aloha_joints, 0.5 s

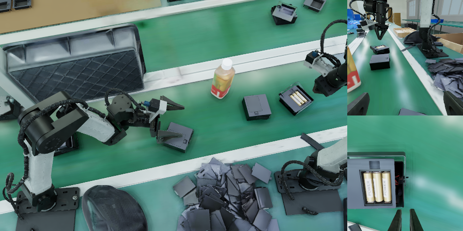R joints -22 91 63 -53 -10 -52, 294 -510 82, 20 10 -98, 50 -86 1, 10. L joints -51 121 46 75 47 0, 195 -21 120, -15 -99 -1, -99 15 1, 93. Camera -148 7 884, 43 -1 -90, -7 -100 -2
[-0.890, 2.116, 0.803, 1.304, 0.828, -0.004, 0.99, -0.389, 1.594, 1.105, -0.932, -0.172, -0.906, 0.11]

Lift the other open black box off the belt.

[-0.890, 2.116, 0.803, 1.304, 0.828, -0.004, 1.00, -0.394, 1.610, 1.079, -0.908, -0.193, -0.913, 0.11]
